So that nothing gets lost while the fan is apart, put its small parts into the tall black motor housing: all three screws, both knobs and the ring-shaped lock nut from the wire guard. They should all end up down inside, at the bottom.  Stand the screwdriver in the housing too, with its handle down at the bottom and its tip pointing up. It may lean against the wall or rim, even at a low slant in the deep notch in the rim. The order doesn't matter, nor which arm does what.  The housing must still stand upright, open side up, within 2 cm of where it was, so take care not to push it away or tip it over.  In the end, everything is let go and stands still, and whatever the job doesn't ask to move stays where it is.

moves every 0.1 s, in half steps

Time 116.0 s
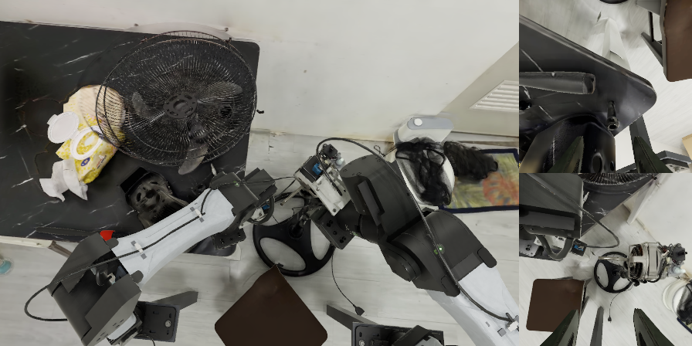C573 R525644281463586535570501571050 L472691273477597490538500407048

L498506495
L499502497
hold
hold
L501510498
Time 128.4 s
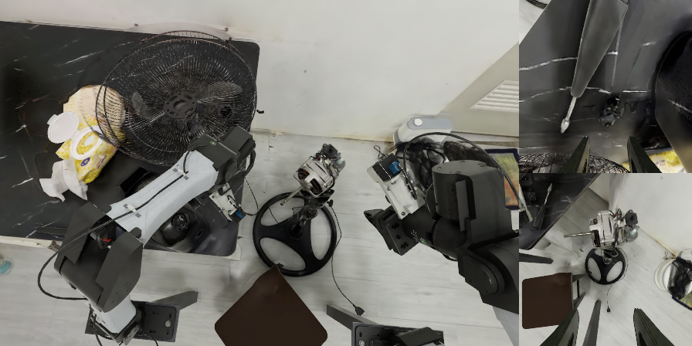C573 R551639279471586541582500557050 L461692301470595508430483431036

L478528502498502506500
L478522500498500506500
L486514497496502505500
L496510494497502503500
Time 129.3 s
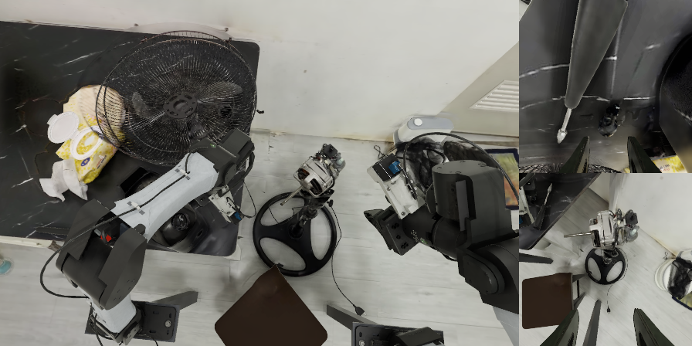C573 R551639279471586541582500557050 L461695301470595508428483432036

L501506492
L500506494
L500506494
L500506494
L500506494
L500504494
L500504496
L499502497
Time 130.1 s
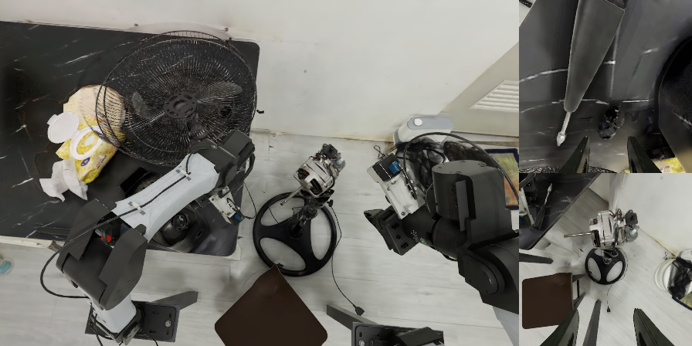C573 R551639279471586541582500557050 L461695300470595507428482433036

L499502497
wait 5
L490510504
L481516510500496500500
L476518512
L476512512
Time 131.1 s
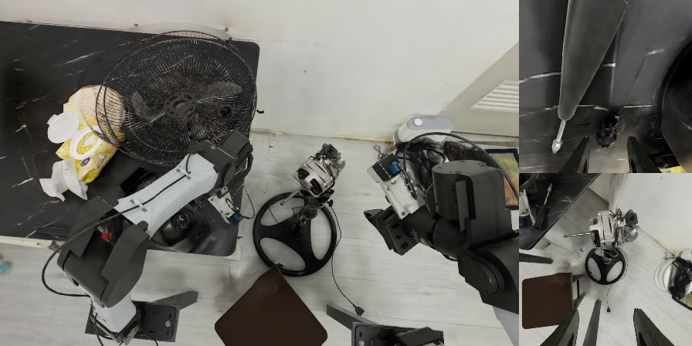C573 R551639279471586541582500557050 L460697301470595506429482432036

L480512512
L486512509
L486516507
L487512506
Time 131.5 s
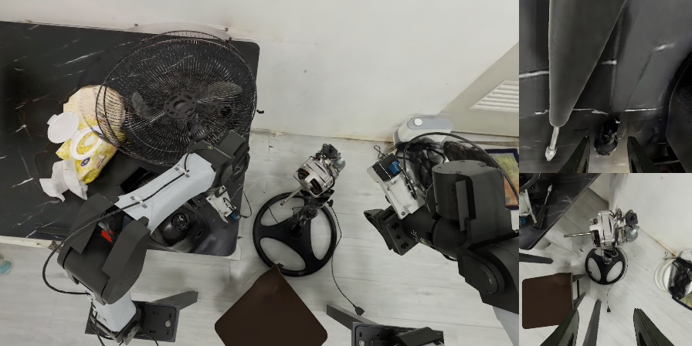C573 R551639279471586541582500557050 L458700301470595506429482432036

L492506503500500500500
L499502502500502500500
L501500503
L501500503500502500495
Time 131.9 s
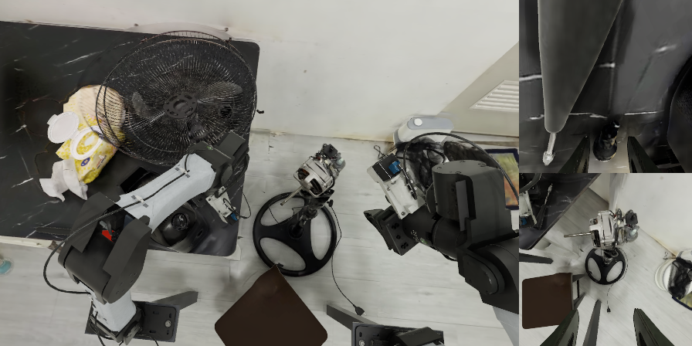C573 R551639279471586541582500557050 L458700301470595506428482433035

L499500504500500500495
L499498504500500500492
L500498504501500498492
L500498504503500499492
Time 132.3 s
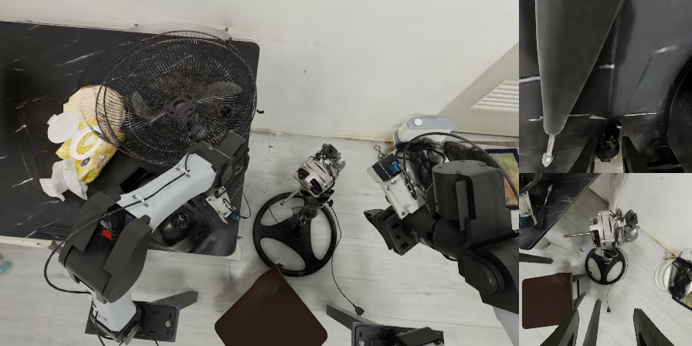C573 R551639279471586541582500557050 L458701301470595506428481433025

L499498504503500499492
L499496504500500500492
L499496504500500500492
L500496504503500499492
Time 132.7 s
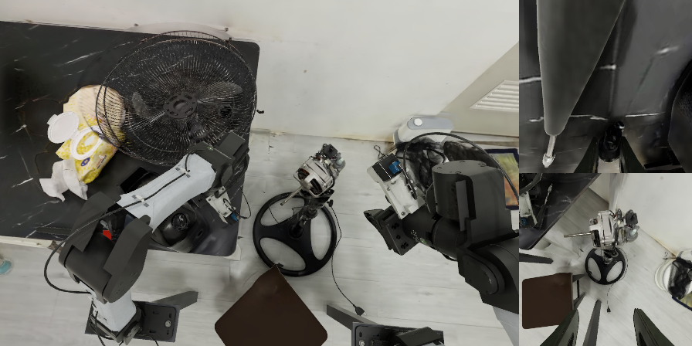C573 R551639279471586541582500557050 L458701301470595506428482433020

L500496506503500499495
L499496504500500500506
L499496504
L500496506
L500496506
L500496506
L500496506
L500496506
L500496506
L500496506
L502496505
L502496505
L502496505
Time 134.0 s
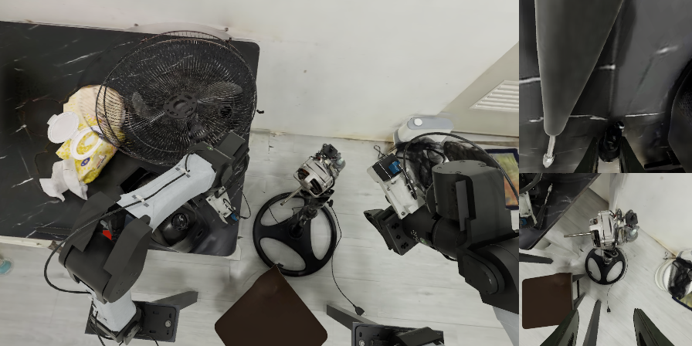C573 R551639279471586541582500557050 L458701301470595506428482433020

L502496505
L502496505
L502496505
L502496505
L502496505
L503496503
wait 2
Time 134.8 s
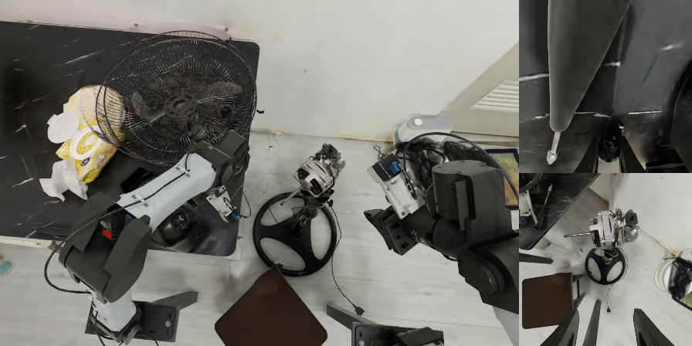C573 R551639279471586541582500557050 L459700302470595507428482433020

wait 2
L512460507508498497500
L524420516514494493500
L532398513518486488500
L536384506524482484500
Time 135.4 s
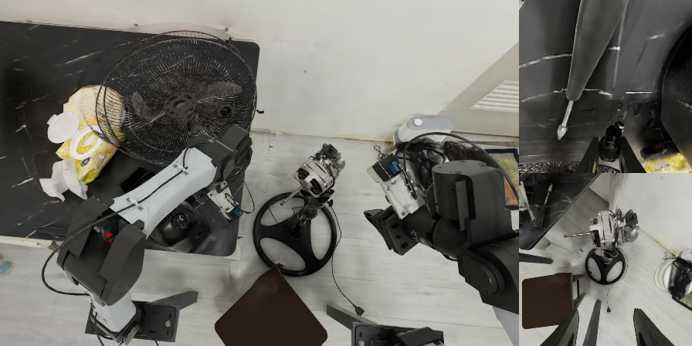C573 R551639279471586541582500557050 L461692303471595507430483431020

L532396491525474482500
L524414484523466481500
L510426485519458480500
L499428491520450478500
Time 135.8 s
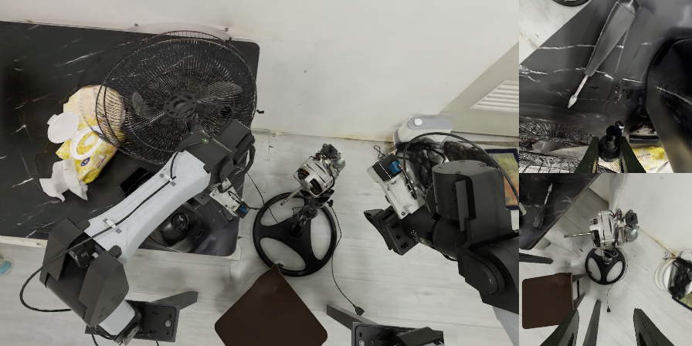C573 R551639279471586541582500557050 L463680300475596511440493421020

L493426497520446476500
L490424498520446476500
L485428500519444475500
L484432498519444475500
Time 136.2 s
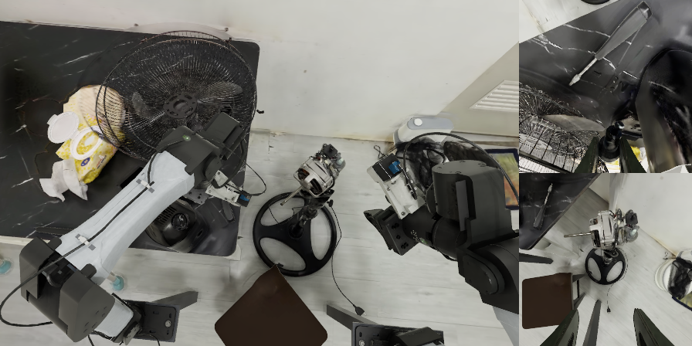C573 R551639279471586541582500557050 L461672299481597512461504408020

L485436494516444476500
L486436492516446476500
L485438490517446474500
L484438487517446474500
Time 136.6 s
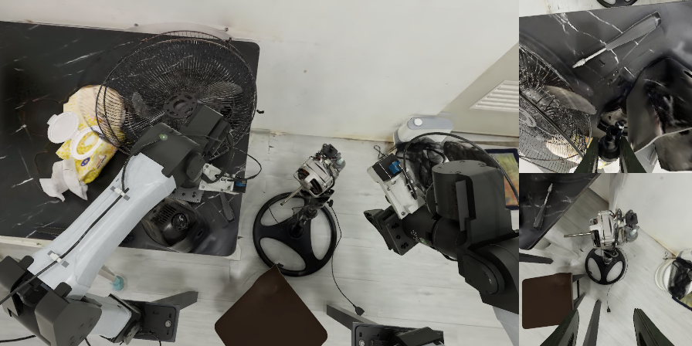C573 R551639279471586541582500557050 L459665298487598513486511402020

L475456471508446480500
L468476455502446484500
L469484453503444482500
L471486449503444482500
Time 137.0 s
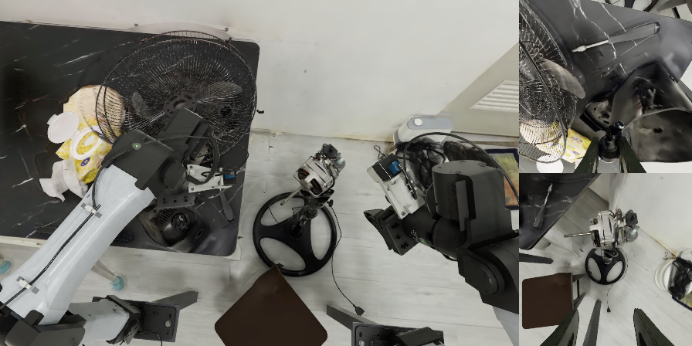C573 R551639279471586541582500557050 L455660293492599513511514402020

L477486456506444479500
L478490459507444477500
L477498456504444478500
L478504459504444478500
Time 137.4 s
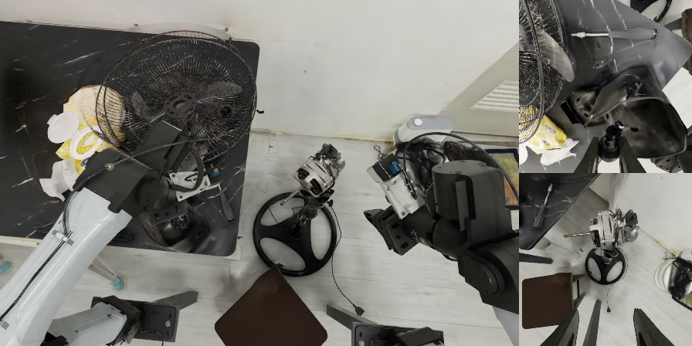C573 R551639279471586541582500557050 L451659286497599514537514408020

L480514460503446477500
L479520461503446477500
L480528464500446478500
L483534467500446478500
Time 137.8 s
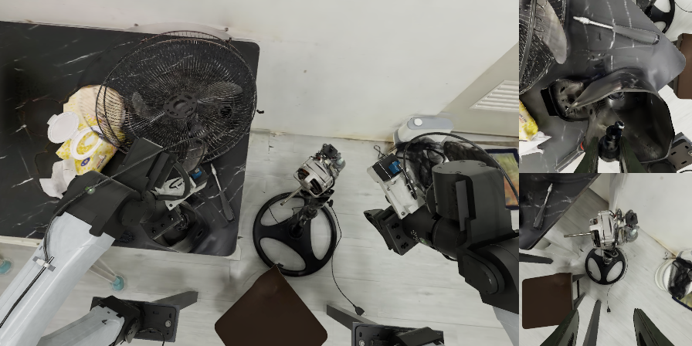C573 R551639279471586541582500557050 L448662281504599515560510421020

L489542478499446480500
L493546486497448480500
L495556496493454484500
L496564499490460487500
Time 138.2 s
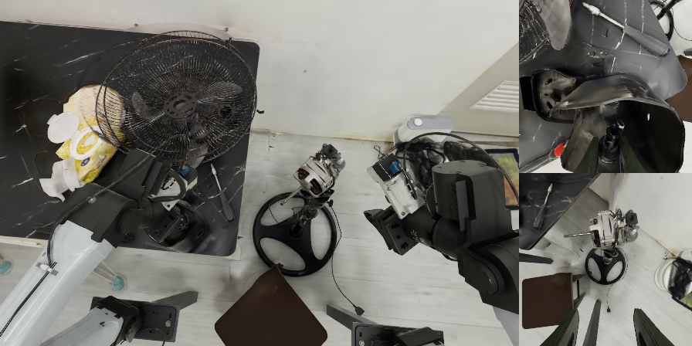C573 R551639279471586541582500557050 L448669281508598516577504436020

L499572497493470491500
L496574494491476494500
L494558489493484497500
L497548486491492501500
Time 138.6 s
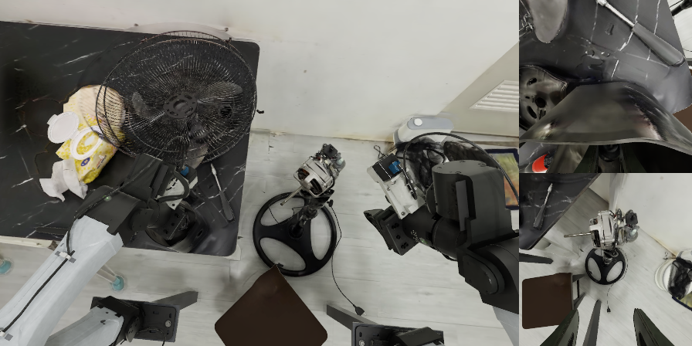C573 R551639279471586541582500557050 L448679281510599514583500444020

L500542485490498503500
L500542483488502504500
L500536483490502503500
L500530485490502503500
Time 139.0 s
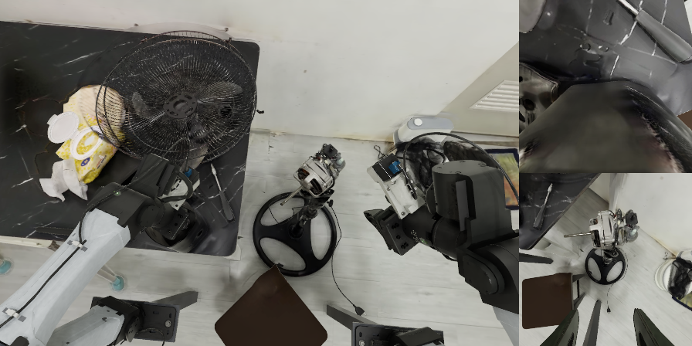C573 R551639279471586541582500557050 L448683281508599509583498444020

L500528485490502503500
L498528484490502503500
L498526484492502503500
L497524486492502503500
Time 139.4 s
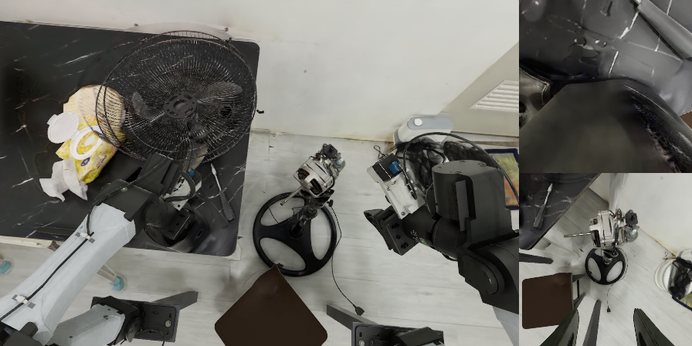C573 R551639279471586541582500557050 L448686280506600504583497444020

L497522486494502504500
L499518487
L498514488
L498512488
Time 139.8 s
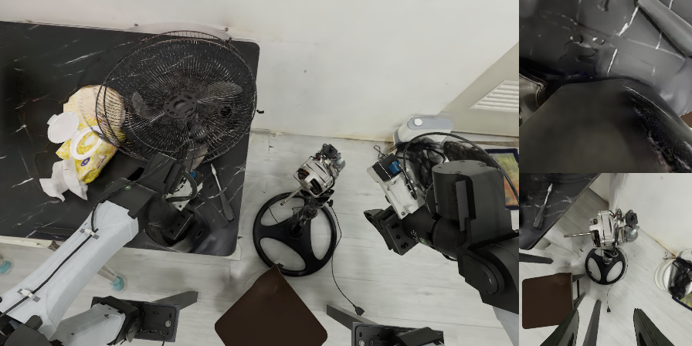C573 R551639279471586541582500557050 L448687279506600503583497444020

L496512490
L496512490
L496512490
L496512490
L496512490
L497508492
L500504496
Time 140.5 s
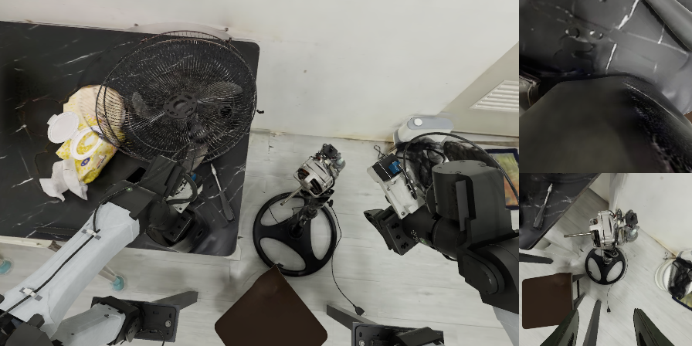C573 R551639279471586541582500557050 L448689278505600501582497444020

hold
hold
hold
hold
L499498502500498500514
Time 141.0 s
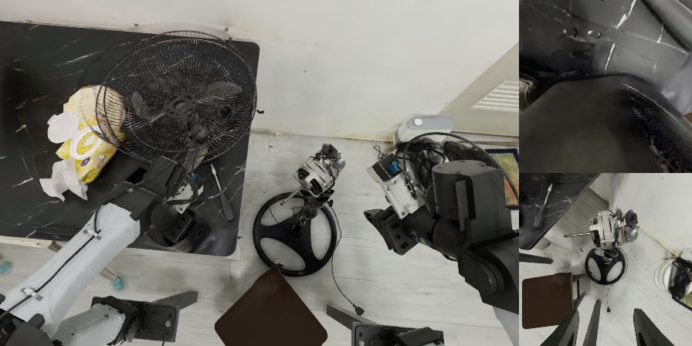C573 R551639279471586541582500557050 L448689278505600501582497443022

L499498502500498500511
L499498502500500500505
hold
hold
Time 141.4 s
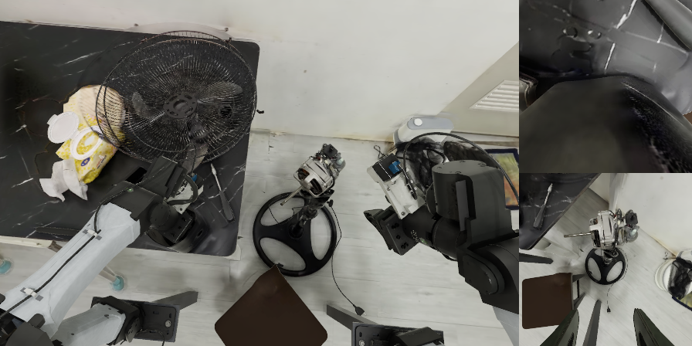C573 R551639279471586541582500557050 L448689278505600501582497443031

hold
L501476507510498496500
L504456510519498490500
L503442508524498488500
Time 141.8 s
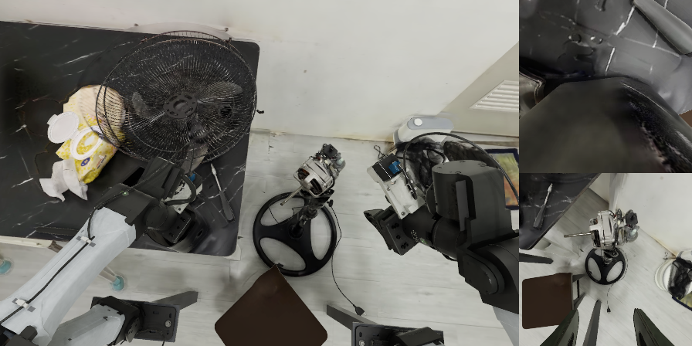C573 R551639279471586541582500557050 L448685279508599507582498443031

L499442502522500489500
L499422514519502497500
L499396530520504504500
L506398539519514507500
